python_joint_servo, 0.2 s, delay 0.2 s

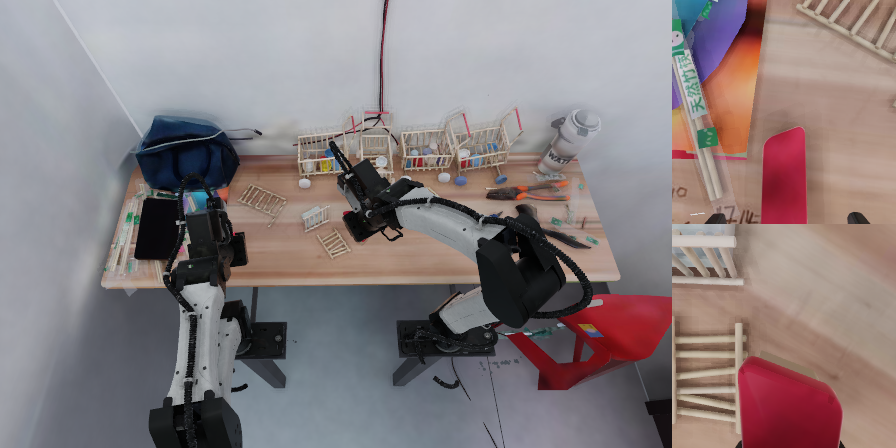R joints 38 81 50 -38 1 5, 246 -44 76, 30 21 -93, 54 -84 -1, 32. L joints 8 33 22 -41 1 2, 198 257 81, 61 8 -79, 12 -99 -1, 53. Camera -193 18 894, 48 -1 -88, -1 -100 0
right.servo_j([0.658, 1.413, 0.872, -0.655, 0.021, 0.094])
right.gripper.move(0.032)
left.servo_j([0.148, 0.580, 0.385, -0.708, 0.012, 0.028])
left.gripper.move(0.053)

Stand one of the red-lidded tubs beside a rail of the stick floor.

right.servo_j([0.665, 1.476, 0.885, -0.641, 0.033, 0.122])
right.gripper.move(0.022)
left.servo_j([0.155, 0.702, 0.427, -0.713, 0.012, 0.036])
